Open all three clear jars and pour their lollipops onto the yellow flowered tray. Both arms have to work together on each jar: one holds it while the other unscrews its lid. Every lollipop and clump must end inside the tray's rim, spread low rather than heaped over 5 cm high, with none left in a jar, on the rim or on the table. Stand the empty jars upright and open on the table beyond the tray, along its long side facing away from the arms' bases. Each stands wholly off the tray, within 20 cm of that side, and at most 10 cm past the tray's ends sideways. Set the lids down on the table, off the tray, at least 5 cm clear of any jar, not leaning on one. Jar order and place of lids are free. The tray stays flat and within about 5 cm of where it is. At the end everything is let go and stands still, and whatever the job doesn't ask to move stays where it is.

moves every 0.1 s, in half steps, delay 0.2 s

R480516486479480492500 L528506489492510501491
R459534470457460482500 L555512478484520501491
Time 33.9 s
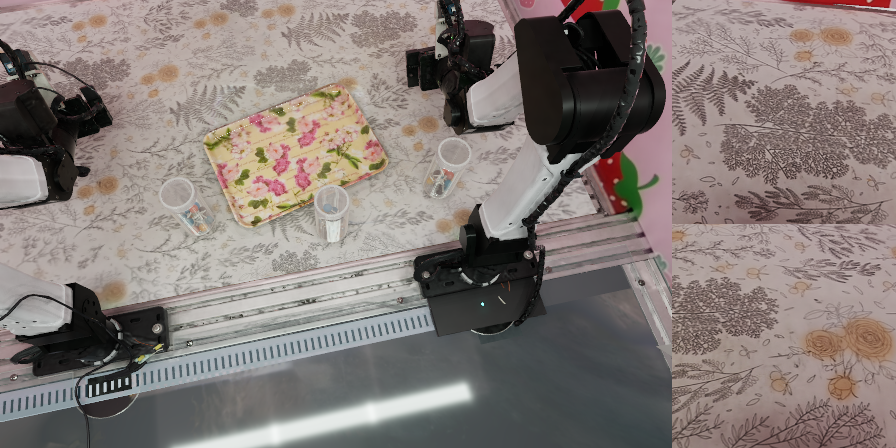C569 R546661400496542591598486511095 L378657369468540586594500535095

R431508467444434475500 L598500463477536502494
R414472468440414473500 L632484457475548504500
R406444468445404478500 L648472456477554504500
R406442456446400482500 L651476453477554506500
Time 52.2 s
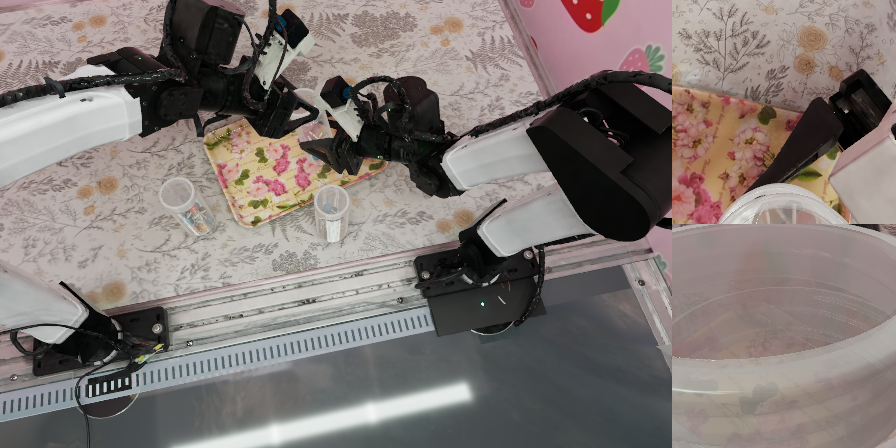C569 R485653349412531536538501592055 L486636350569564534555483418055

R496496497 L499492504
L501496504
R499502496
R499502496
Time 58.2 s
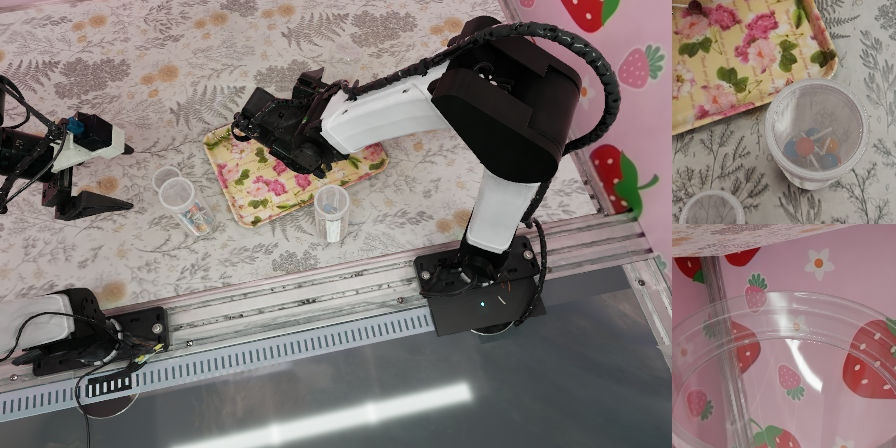C569 R500644371530525592407487534055 L423641321568573512511506401085

R516496499506506481490 L509490475485498491500
R517498497504506480490 L508490477487498492500
R519500497503506482490 L509490483491500492500
R517500497503504484490 L508492491495500495500
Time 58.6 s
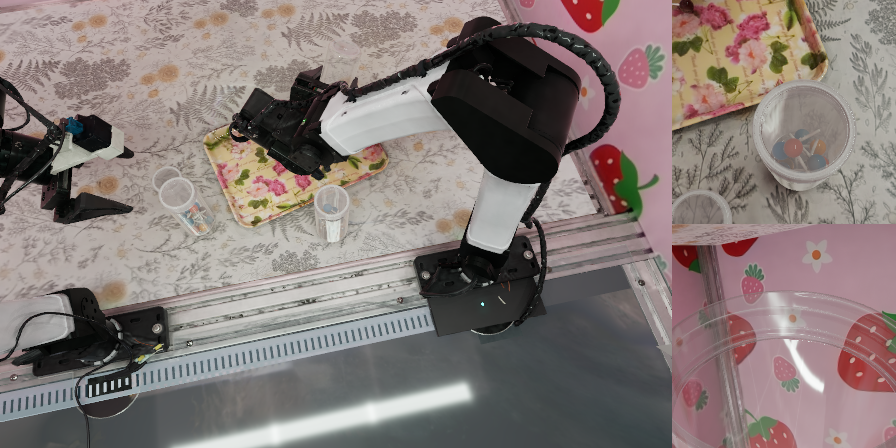C569 R499643371530523592406489534055 L423641319568572509512502401085

R513498498502502490490 L505494497
R511500498501502494490 L502496500
R509504498
R507506497
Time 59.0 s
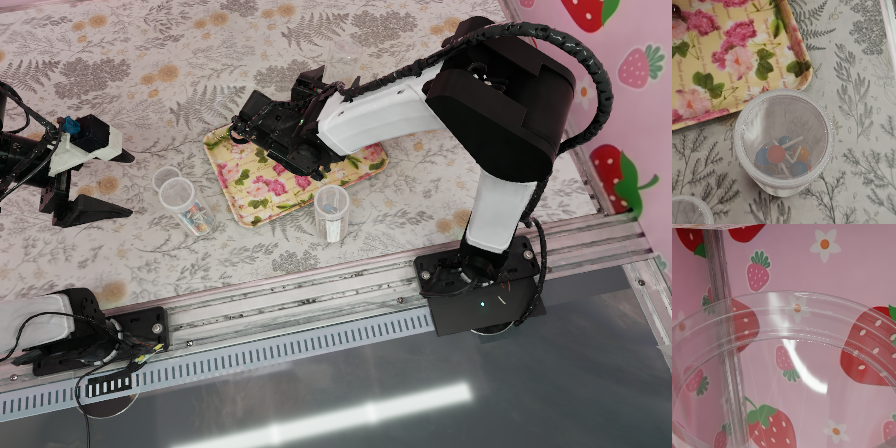C569 R500643371533519592407493535055 L424640317570571507512498401085

R504506499
R502506500
hold
hold
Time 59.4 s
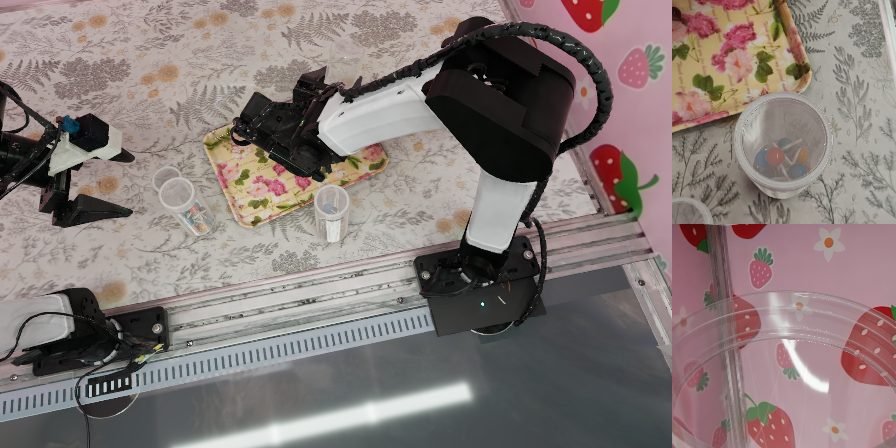C569 R501643370534519592407495535055 L424639317570571507512498401085

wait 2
R493506503486500520490 L512512514504494501500
R489510506472500540490 L523524529506490501500
R466498518461502576490 L549540533506488501491
R446484531456504608490 L568552531504490499491
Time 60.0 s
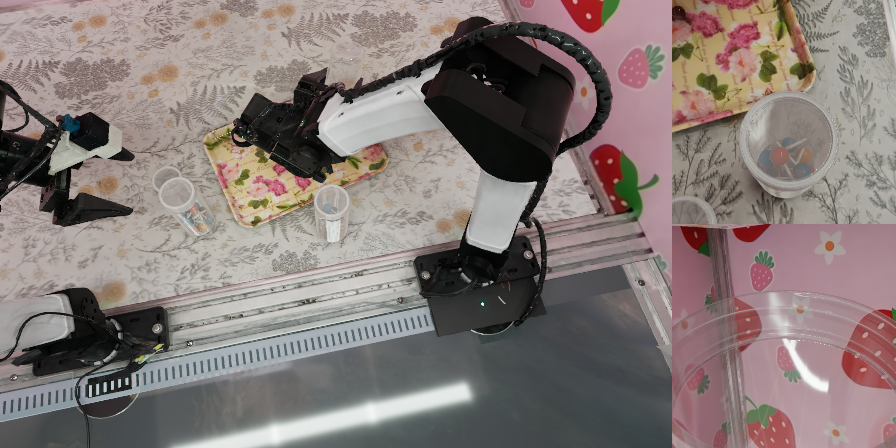C569 R501644370533522592407494535055 L424640318570571509513499401085

R440480538453510622490 L567556512500496498495
R435488535451510623490 L557556498498500498500
R431500532447508620490 L533538500
R425502531447504620490 L515520505
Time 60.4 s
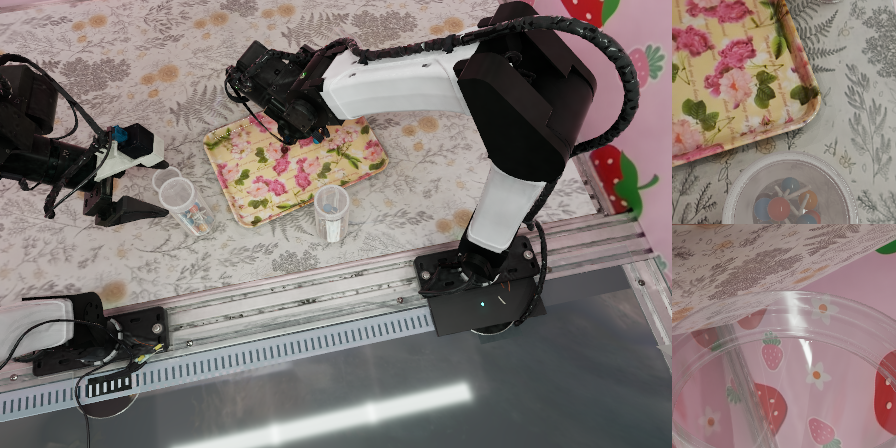C569 R496643376522550584419461544055 L435648319570571507512498401077

R419488534449504623490 L504506511504494501500
R410474538452504627490 L501504506
R403460543453502632490 L499506504
R398454544453500632490 L500506500
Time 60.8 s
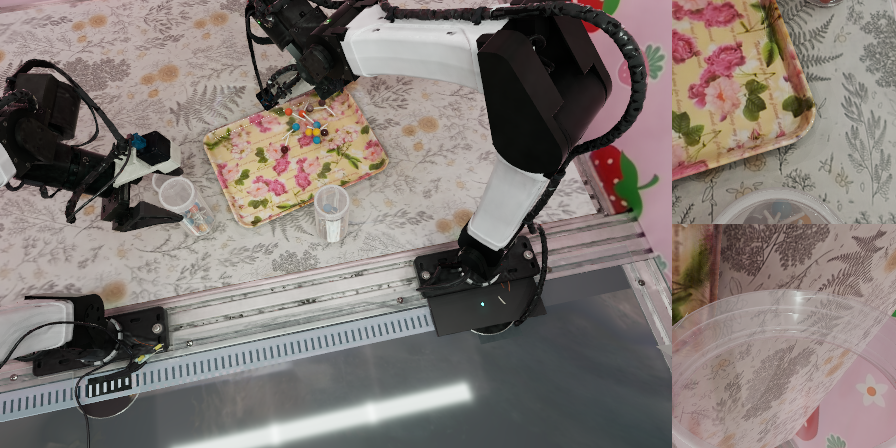C569 R492648383497574567450441563055 L438650319570571506512497401077

R398452546452496629490 L500508500
R396450548450492627490 L500506498
R398448546448484625490 L500504500
R402438547448480625490
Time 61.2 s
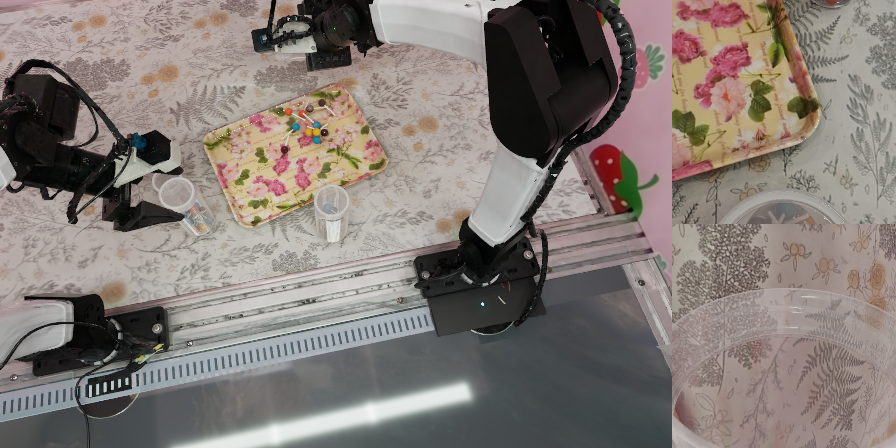C569 R486648392461576551491441580055 L438651319571570508513498401077

R407432550447472620490
R416428549446466618490
R423436555452460607490
R435446555458458596490
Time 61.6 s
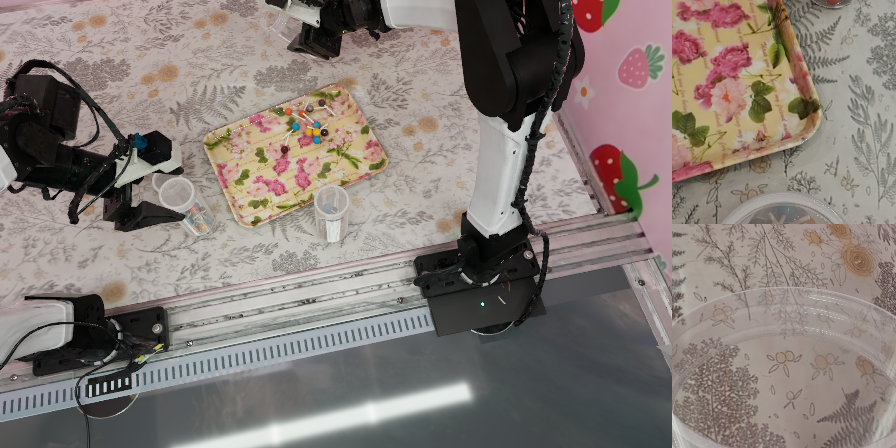C569 R477652401426559532517470594055 L438651319571570508513498401077

R450478542479464571490
R466506528497472550490
R479522504504480531490
R486526497506484521490
